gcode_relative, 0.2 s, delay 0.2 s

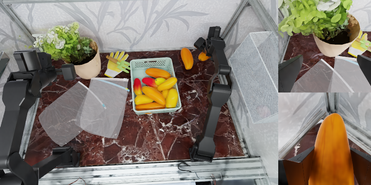R 592 -479 69, 49 -35 -80, -72 -68 -14, 46. L 353 312 285, 76 2 -65, 3 -100 1, 86. Camera -40 -22 834, 43 -1 -90, -4 -100 0

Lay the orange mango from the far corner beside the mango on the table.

T1 G91 G1 X-0.1 Y0.8 Z-11.3 A0.1 B0.2 C0.1 S42.1
